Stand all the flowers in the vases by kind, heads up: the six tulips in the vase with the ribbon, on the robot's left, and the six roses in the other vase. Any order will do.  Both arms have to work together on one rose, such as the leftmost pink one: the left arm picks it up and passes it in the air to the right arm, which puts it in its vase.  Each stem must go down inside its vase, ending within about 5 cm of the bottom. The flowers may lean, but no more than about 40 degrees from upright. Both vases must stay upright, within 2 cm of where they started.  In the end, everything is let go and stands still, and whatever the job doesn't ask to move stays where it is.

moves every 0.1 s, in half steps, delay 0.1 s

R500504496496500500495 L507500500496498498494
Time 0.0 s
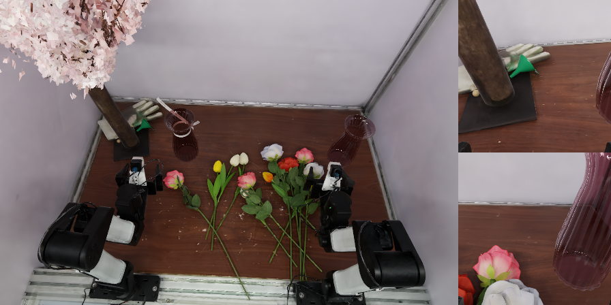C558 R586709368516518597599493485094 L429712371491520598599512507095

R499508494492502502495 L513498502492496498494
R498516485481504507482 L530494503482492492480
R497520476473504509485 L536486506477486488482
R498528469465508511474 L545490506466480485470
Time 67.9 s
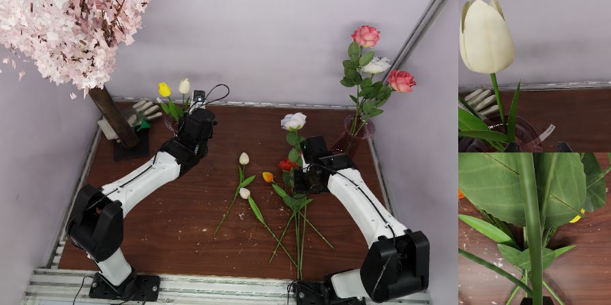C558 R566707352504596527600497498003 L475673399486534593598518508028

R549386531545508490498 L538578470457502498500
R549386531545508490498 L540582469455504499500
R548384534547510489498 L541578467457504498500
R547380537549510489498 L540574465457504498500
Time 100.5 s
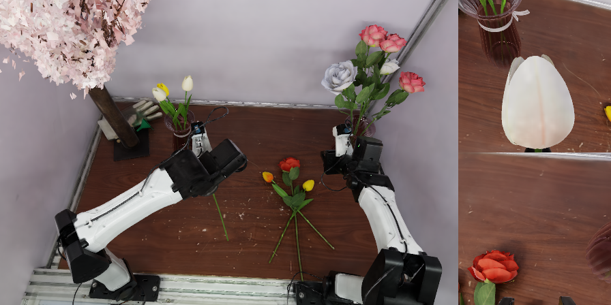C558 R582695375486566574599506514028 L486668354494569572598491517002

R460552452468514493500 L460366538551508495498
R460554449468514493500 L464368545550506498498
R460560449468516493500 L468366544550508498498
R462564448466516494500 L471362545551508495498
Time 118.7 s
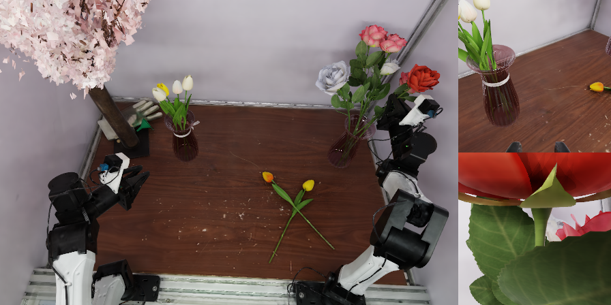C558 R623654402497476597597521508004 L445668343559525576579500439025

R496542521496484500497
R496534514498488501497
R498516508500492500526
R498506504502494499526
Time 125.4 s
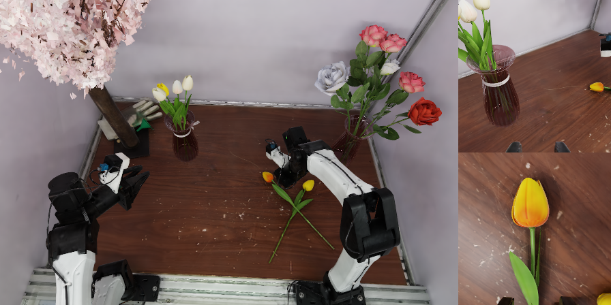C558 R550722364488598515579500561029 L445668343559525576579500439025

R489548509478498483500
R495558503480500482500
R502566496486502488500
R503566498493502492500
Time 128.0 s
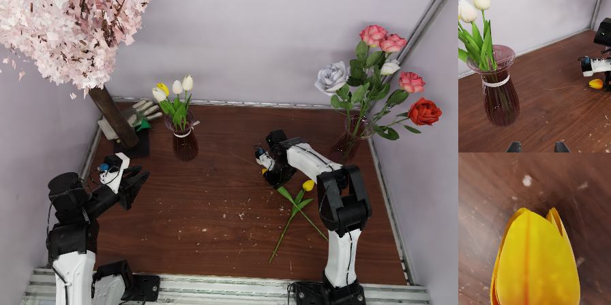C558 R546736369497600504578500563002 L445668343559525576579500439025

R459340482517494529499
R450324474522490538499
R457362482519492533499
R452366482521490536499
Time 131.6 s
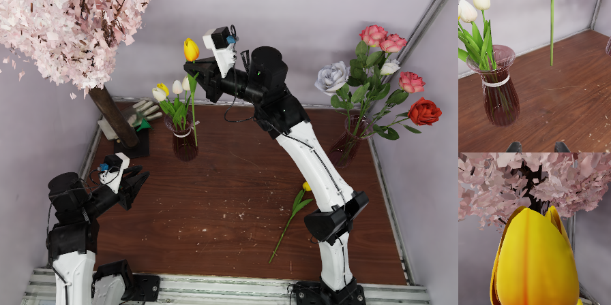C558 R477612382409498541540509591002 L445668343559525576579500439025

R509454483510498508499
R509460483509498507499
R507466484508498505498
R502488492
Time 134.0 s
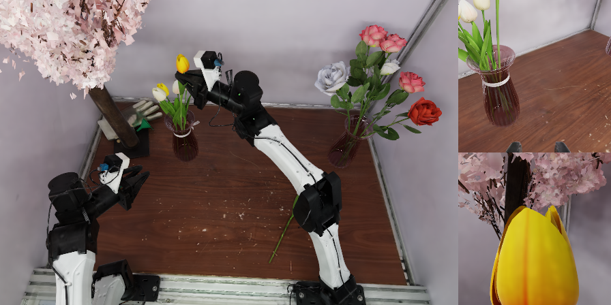C558 R468632396410484539540499592002 L445668343559525576579500439025

R491542524500518500499
R485560534494520494499
R482572548489526490499
R479584554486526488499
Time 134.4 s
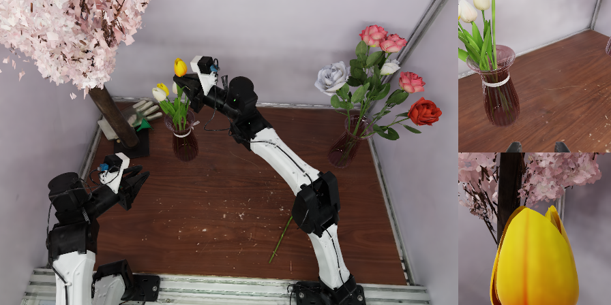C558 R466635397412484544545499589002 L445668343559525576579500439025

R471604561478530483499
R471610561476532479499
R479596554480530482499
R483600550479530480499
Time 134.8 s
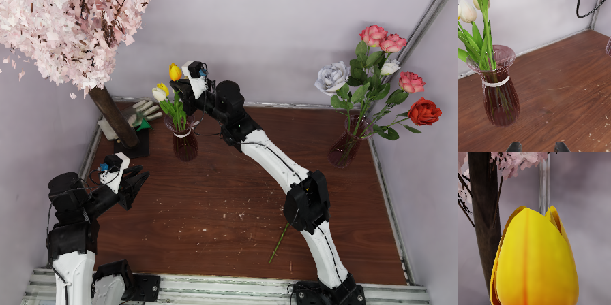C558 R461646403416493554554504584002 L445668343559525576579500439025

R486606548478532478499
R491592543482528481499
R492594537484526481499
R494594534484524481499
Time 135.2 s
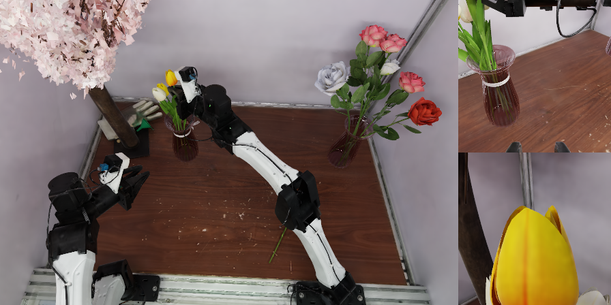C558 R457657407423505564564507577002 L445668343559525576579500439025

R499580531488520484499
R501568525492516486499
R506552522496512489528
R507540519498508492528
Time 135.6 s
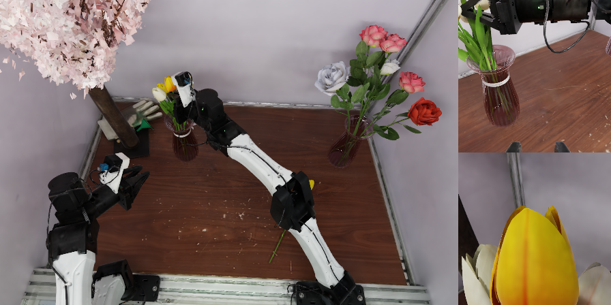C558 R456664409428512568569508572006 L445668343559525576579500439025

R506534518499506494519
R505532516499506494500
R505532516500506496500
R505532516500506496500
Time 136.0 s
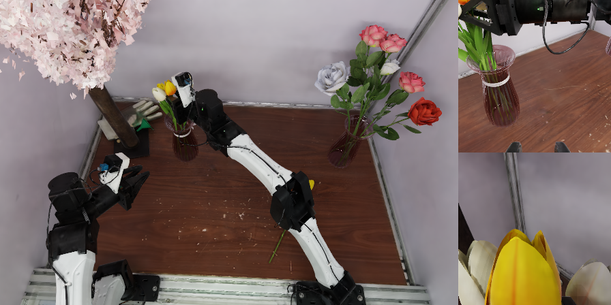C558 R456665409429513569570507571029 L445668343559525576579500439025

R512528505500504496500
R521518492
R543508470496504498500
R563462449499506503500
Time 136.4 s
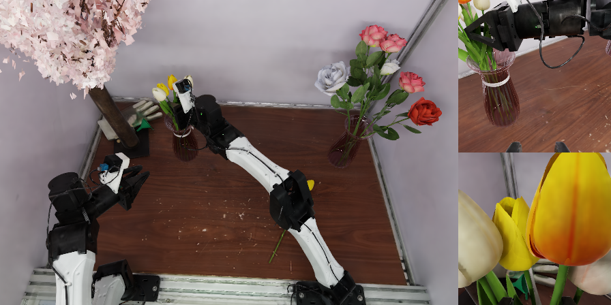C558 R457677409431521569571507570029 L445668343559525576579500439025

R559402451510506513500
R564396455506510515500
R571422463501516513500
R570460465493518509500
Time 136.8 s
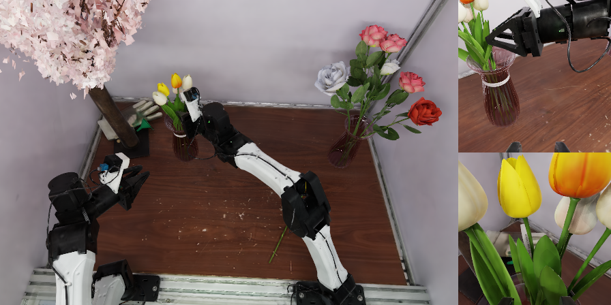C558 R465676402433524570573507568029 L445668343559525576579500439025

R577478469485522506500
R580482471482526506500
R579482472482524506500
R585486471480526505500
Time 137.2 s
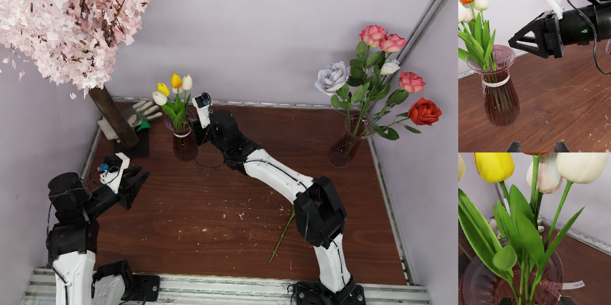C558 R475679397440532574579511560029 L445668343559525576579500439025

R588494469478528502500
R581498468478526502500
R585504466475526501500
R588510464475528501500
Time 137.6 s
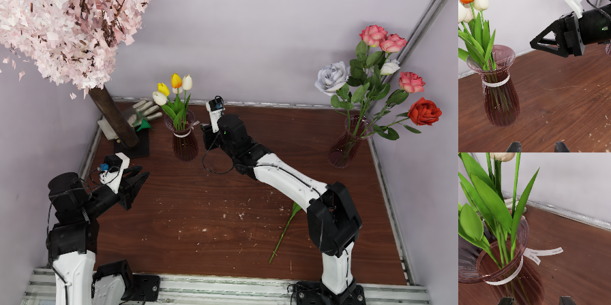C558 R485682393450541576586516549029 L445668343559525576579500439025

R584510464477526500500
R585512463474528499500
R587512462474528499500
R583512463477526500500
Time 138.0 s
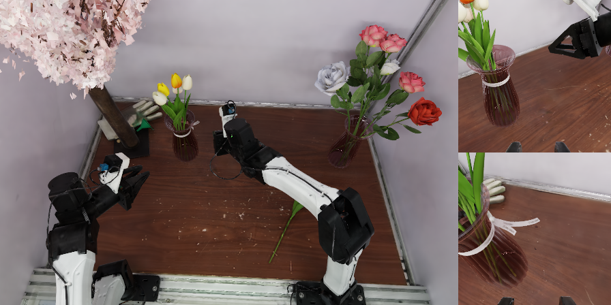C558 R496687389460552575591519536029 L445668343559525576579500439025

R588516460474528499500
R589520459474528499500
R583518460476526498500
R587520458476526498500
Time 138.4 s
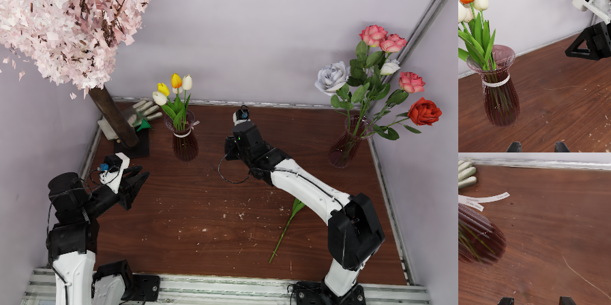C558 R507692384470563572595520522029 L445668343559525576579500439025

R587520455475526496500
R588522452475526496500
R591522453475526496500
R593524449475528496500
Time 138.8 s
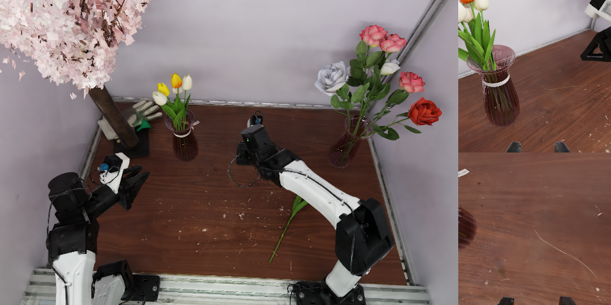C558 R518698380480573566598520509029 L445668343559525576579500439025

R593526449475526496500
R594526447475526496500
R594526447475526496500
R588526445473526497500
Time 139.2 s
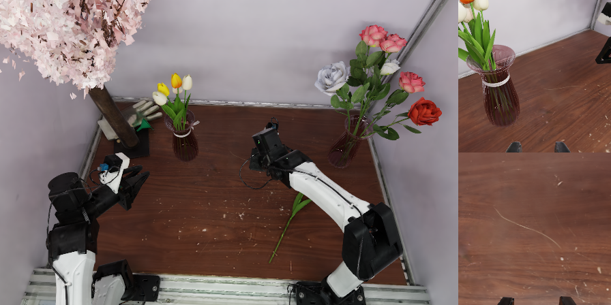C558 R531703374490581558598517494029 L445668343559525576579500439025

R587528444473524497500
R586530442471524498500
R584530441471522498500
R583530439471522498500
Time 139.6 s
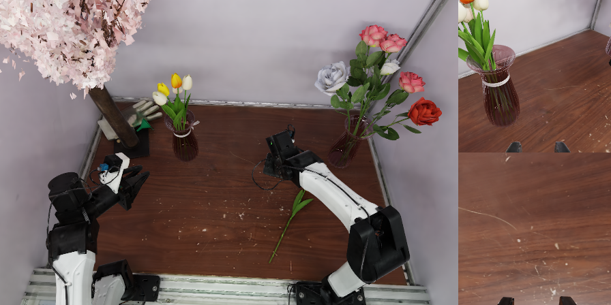C558 R545709369500588548597512480029 L445668343559525576579500439025

R580530439471522498500
R576530436472522500500
R553516448479516501500
R545512450482514501500
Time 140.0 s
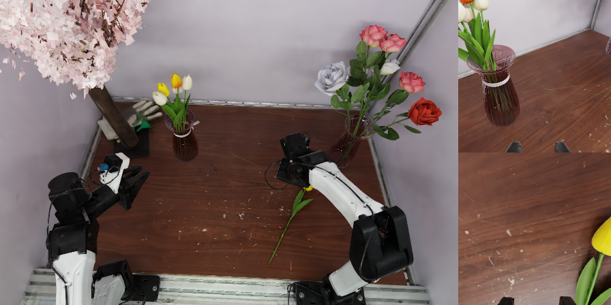C558 R557715364507593536594506467029 L445668343559525576579500439025

R539508456485512502500
R541510455484512500500
R540510458486512499500
R532506460487510501500
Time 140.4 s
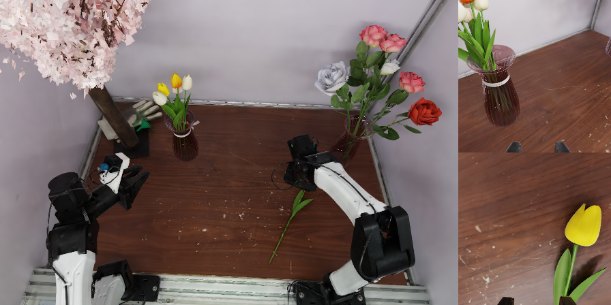C558 R563717361509595529592503462029 L445668343559525576579500439025

R526506461489508502500
R522504463489508502500
R521504464489506502500
R520502467489506502500
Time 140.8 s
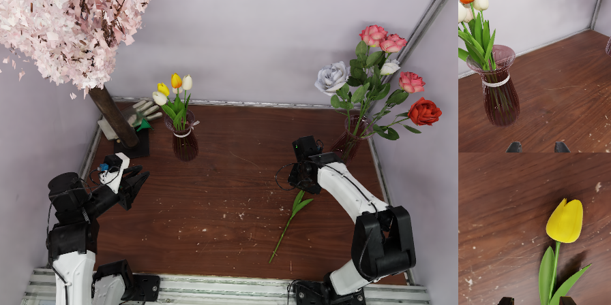C558 R567719359511596525591501458029 L445668343559525576579500439025

R520504467489506502500
R517504466489506502500
R511504468491504501500
R507504468491502501500
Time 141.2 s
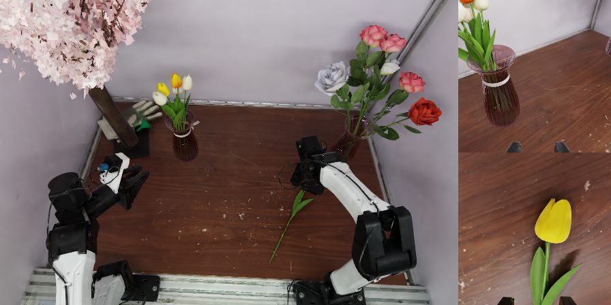C558 R569719359512597523590500456029 L445668343559525576579500439025

R506502471492502502500
R504500472492502502500
R504500472494502501500
R504500472494502501500
R505498476
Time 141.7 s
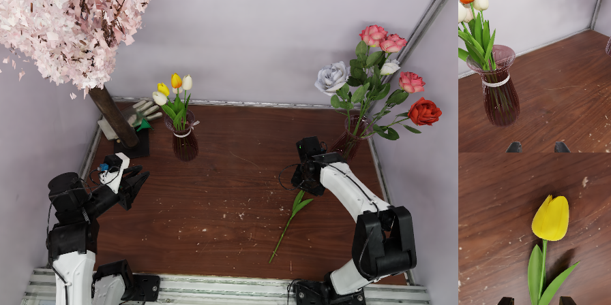C558 R569720357512597522590499456029 L445668343559525576579500439025

R504494486
R501494495
hold
hold
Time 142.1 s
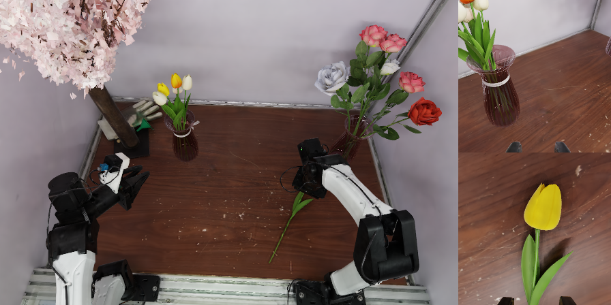C558 R570720355511597520590499456029 L445668343559525576579500439025

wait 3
R500510504497500502500
R501522506491498505500
R504552511482498508500
R505578516472496512500
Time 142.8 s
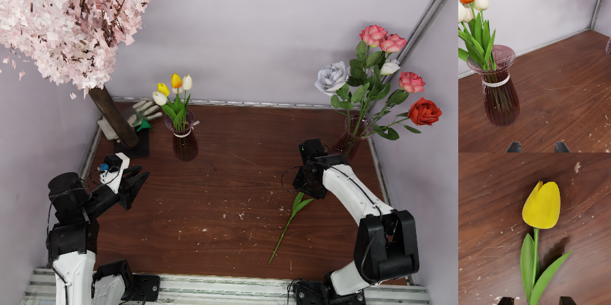C558 R570721354510598518589500454029 L445668343559525576579500439025

R500566516477494509500
R495562524486492511500
R494560529490492511500
R494564529493492509500
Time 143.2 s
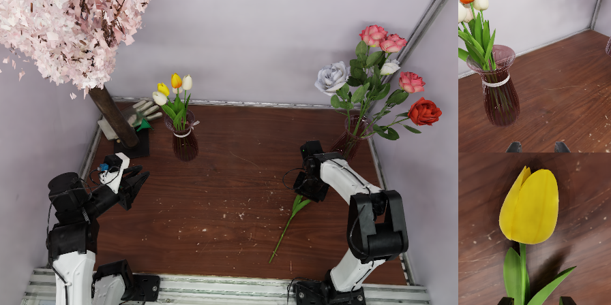C558 R572732354506600504589497454029 L445668343559525576579500439025

R496566525497494506500
R495544519500494504500
R496534514502494503500
R498526508
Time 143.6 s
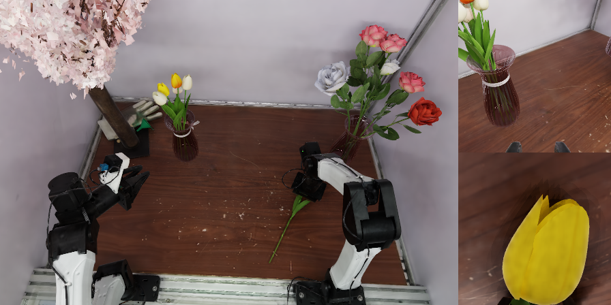C558 R571739357503600503589499455029 L445668343559525576579500439025

R499524503
R498520501
R500520500
R501520497495496499471
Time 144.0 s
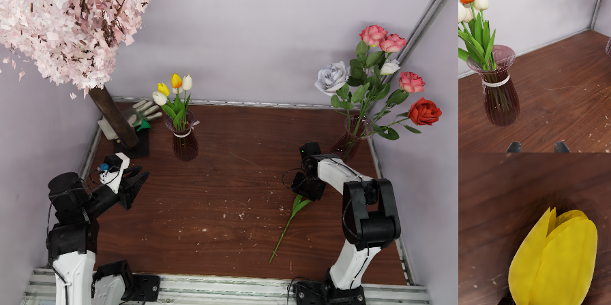C558 R571740358502600505589500455029 L445668343559525576579500439025

R501520497495496499471
R501516497496498500489
R498516497
R498514497
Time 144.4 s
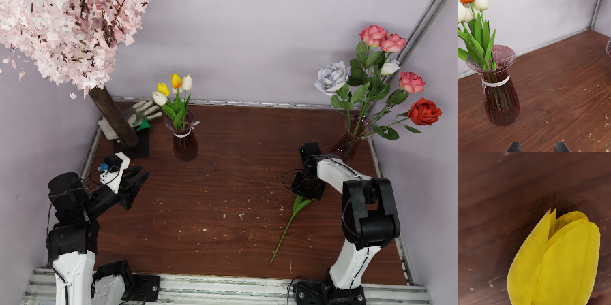C558 R572740358503600504590499456003 L445668343559525576579500439025

R500514496
R500514496
R500514496
R502502499
R502488503
R502454511497498499498
R502422520502498499498
R486390527511492503498
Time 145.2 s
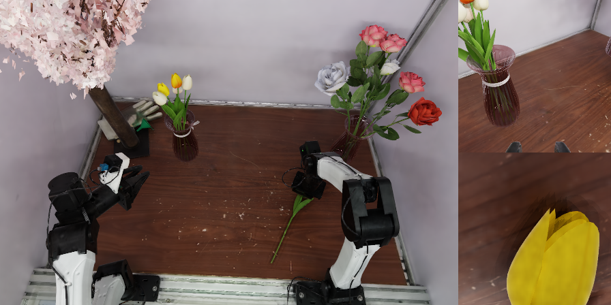C558 R572739359502600502590499457003 L445668343559525576579500439025

R470374527519488505498
R443364522528480509498
R422360525538474513498
R407362527541470515498
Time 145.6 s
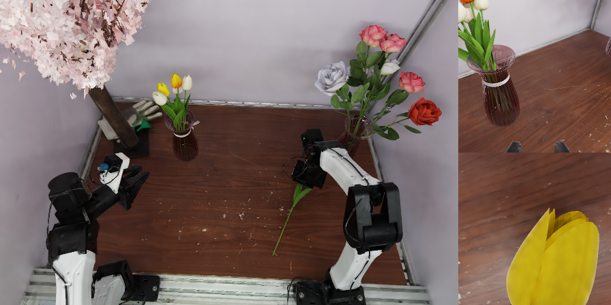C558 R567725364500599510592504462003 L445668343559525576579500439025

R403364529544470516498
R405366533547472516498
R405362535548472518498
R405356540552472518498
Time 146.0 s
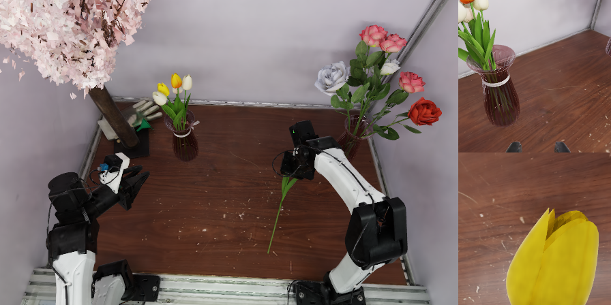C558 R553710367491596526596515479003 L445668343559525576579500439025

R403350544556472520498
R400348543556470520498
R429376533545480517498
R430372535545478517498
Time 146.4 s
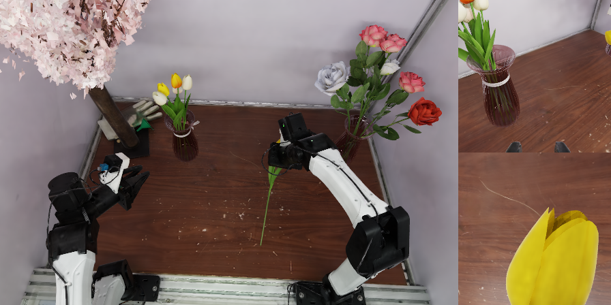C558 R539697372479589541597524496003 L445668343559525576579500439025

R426366532548478518498
R407346534554472521498
R424366529546478519498
R428366524547478521498
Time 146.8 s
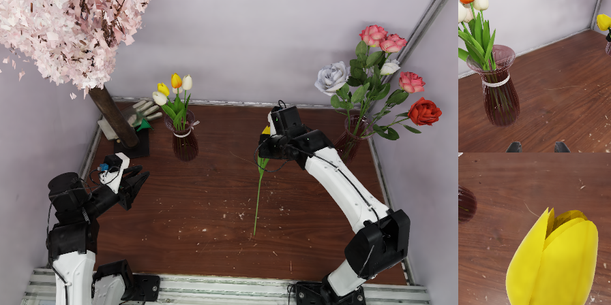C558 R528685376469580551595529512003 L445668343559525576579500439025

R429366521549476520498
R418352518554472521498
R434366514546476519498
R435362513547476521498
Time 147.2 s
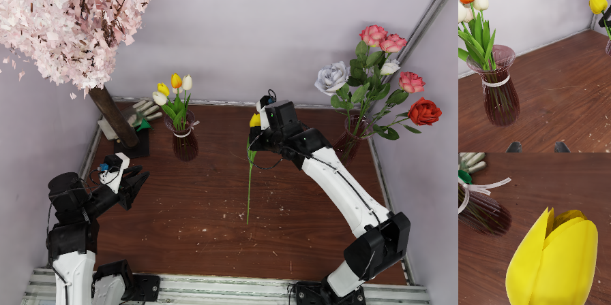C558 R518674378459570559591531527003 L445668343559525576579500439025

R435360508548476523498
R423346504554470524498
R438368502545476522498
R437364503547476521498
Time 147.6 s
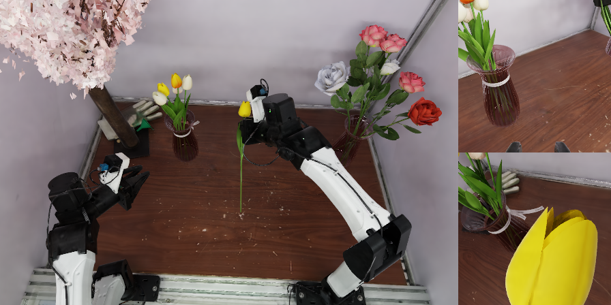C558 R510661379447557563585531542003 L445668343559525576579500439025

R434364502547474521498
R421348500554470524498
R418338495557468526498
R442366492545476522498
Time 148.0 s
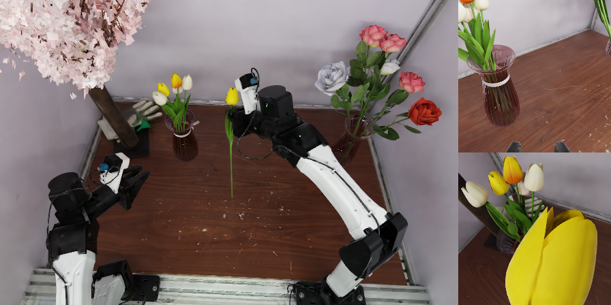C558 R501649381437543564577528557003 L445668343559525576579500439025

R444364491545476522498
R440358489548474523498
R427344487554468524498
R423338483556466525498
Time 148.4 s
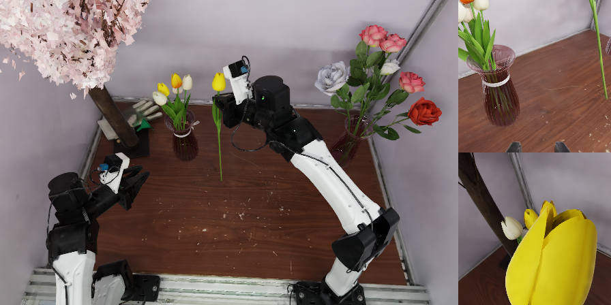C558 R491637382427528562568523570003 L445668343559525576579500439025

R429340479556466525498
R435348476554468524498
R451372473544474520498
R465394472535480516498
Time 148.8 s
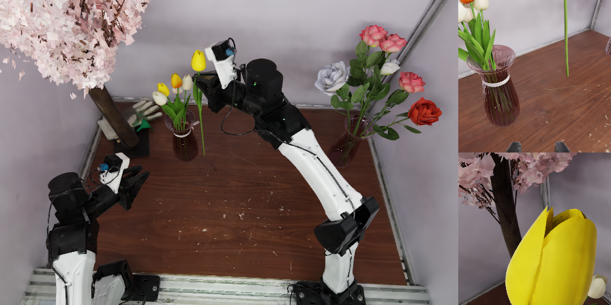C558 R480621384416509554555512583003 L445668343559525576579500439025

R483422471524486514498
R494440471518492510498
R500452472512494509498
R502452476512496509498
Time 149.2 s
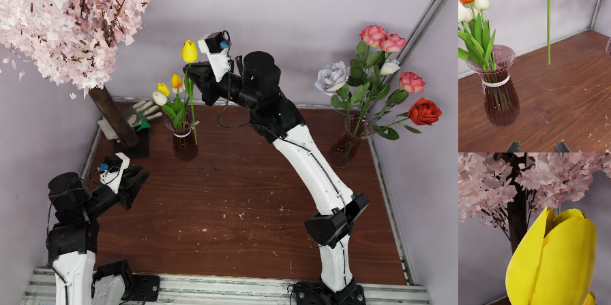C558 R476615383413503550550507586003 L445668343559525576579500439025

R502454476512496509498
R502452476512496509498
R503456477511498507498
R505460481509498507498
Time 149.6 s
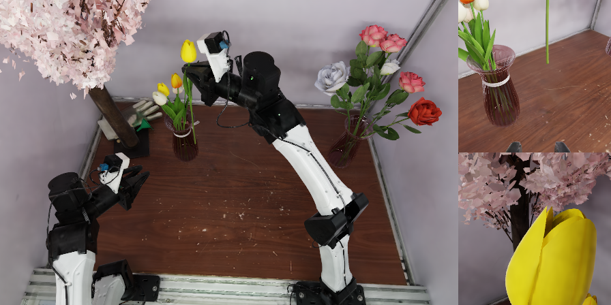C558 R476614383413501549549506587003 L445668343559525576579500439025

R508464486508500505498
R512468488506500506498
R509476492505500504498
R508486493
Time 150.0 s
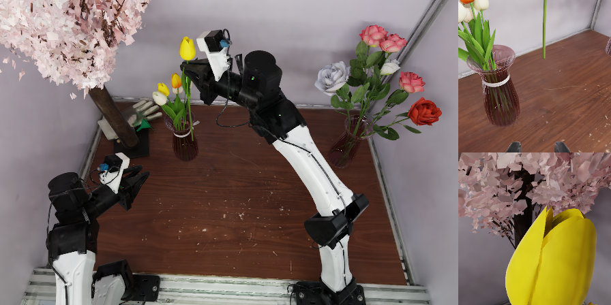C558 R476611381412498548548504588003 L445668343559525576579500439025

R505494497
R504498500
hold
hold
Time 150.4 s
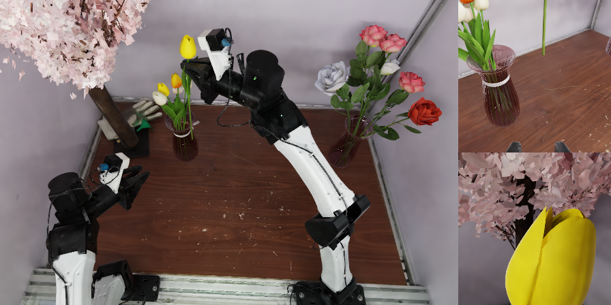C558 R476609380412497548548503588003 L445668343559525576579500439025

hold
R497504511504502502498
R492506521508502505498
R479514547516502511498
R467526570524502516498
R466538569518502510498
R460576582513502506498
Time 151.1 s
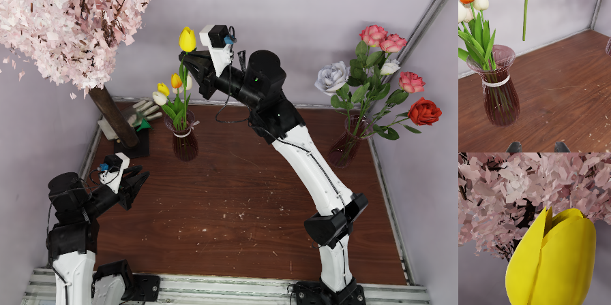C558 R475605382413485547547498588003 L445668343559525576579500439025

R460594582509502504498
R467604570508502505498
R471620561
R477606548
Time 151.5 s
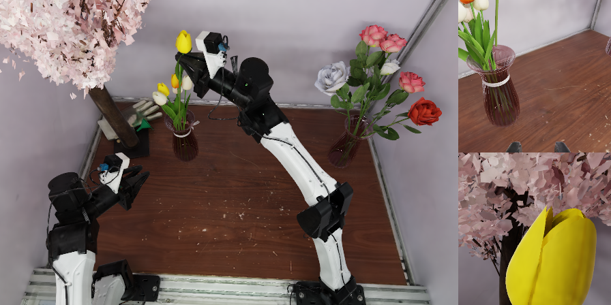C558 R471614391414479546548495588003 L445668343559525576579500439025

R482598541497502499498
R488592535
R489600537495502499498
R486612543489502497498
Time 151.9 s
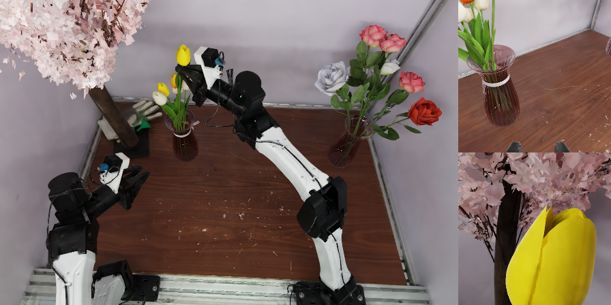C558 R469625394414479546548495588003 L445668343559525576579500439025

R485608546486502499498
R483614550483502499498
R479638559476502495498
R478652564471502494498
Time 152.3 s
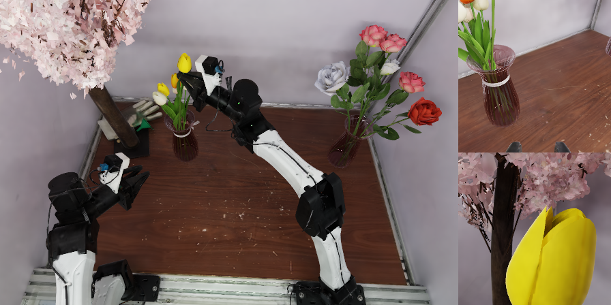C558 R469633397414479547548497588003 L445668343559525576579500439025

R478648562470502492498
R478650557468504493498
R479648552468504493498
R480634544472502491498
